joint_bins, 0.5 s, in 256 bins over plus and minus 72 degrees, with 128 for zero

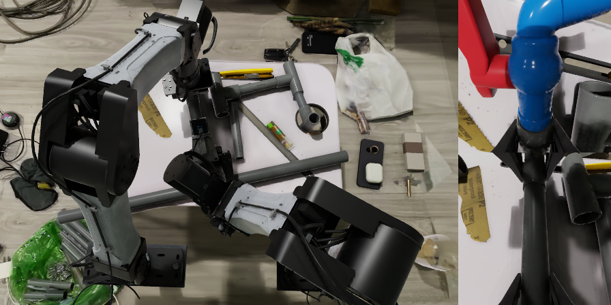R joints 61 100 34 17 31 36, 253 71 25, 72 23 -66, 25 -97 -7, 27. L joints -15 118 84 -52 -3 -28, 388 104 38, 8 3 -100, 23 -97 -1, 33. Camera 53 -5 734, 26 2 -96, 3 -100 -2

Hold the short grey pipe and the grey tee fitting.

128 128 128 129 128 128 0 129 133 137 110 134 129 0
